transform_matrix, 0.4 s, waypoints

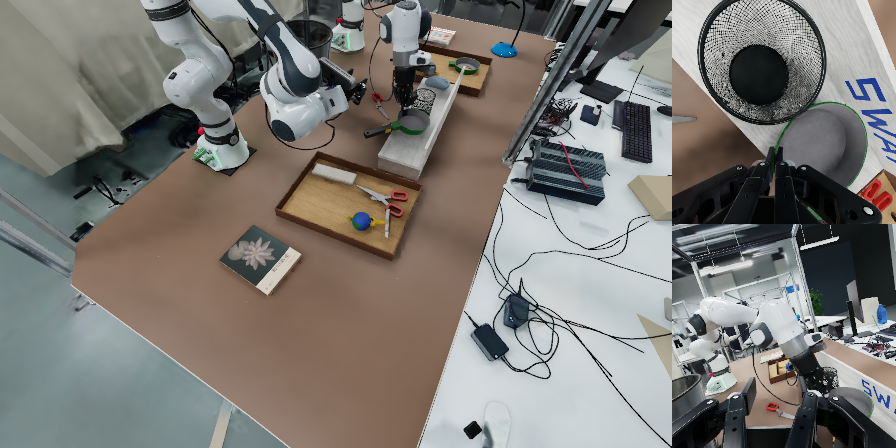R 441 -300 347, 10 99 -6, 96 -11 -25, 50. L 549 -81 127, 21 -15 -97, 81 -53 26, 4. Camera 839 -1129 866, -29 49 -82, 87 49 -1
right matrix: 0.257 0.961 0.098 0.441 0.036 -0.110 0.993 -0.300 0.966 -0.252 -0.063 0.347; gripper: 0.050
left matrix: 0.552 0.807 0.211 0.549 0.834 -0.533 -0.146 -0.081 -0.005 0.256 -0.967 0.127; gripper: 0.004

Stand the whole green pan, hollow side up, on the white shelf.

right matrix: 0.257 0.961 0.097 0.441 0.037 -0.110 0.993 -0.300 0.966 -0.252 -0.064 0.347
left matrix: 0.557 0.802 0.216 0.548 0.830 -0.536 -0.154 -0.083 -0.008 0.265 -0.964 0.122; gripper: 0.000
